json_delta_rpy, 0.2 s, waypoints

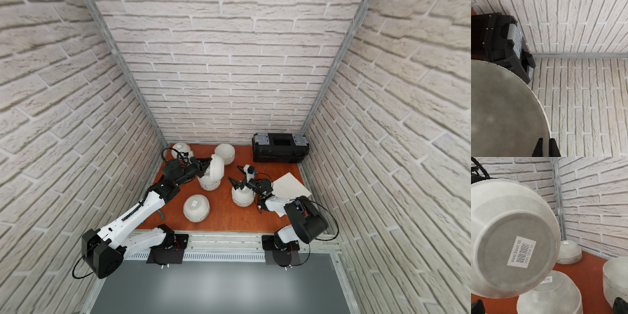R 303 -47 240, 52 84 17, 85 -51 -13, 93. L 312 78 342, 70 -71 -7, 6 -4 100, 4. Camera -112 -50 877, 64 0 -77, 1 -100 1

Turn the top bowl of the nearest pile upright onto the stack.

{"right": {"position": {"x": 38.2, "y": -46.3, "z": -40.0}, "rotation": {"roll": -11.2, "pitch": -0.1, "yaw": -25.8}}, "left": {"position": {"x": 42.2, "y": -20.1, "z": 10.0}, "rotation": {"roll": 23.2, "pitch": -11.0, "yaw": -6.3}, "grip": 0.00}}
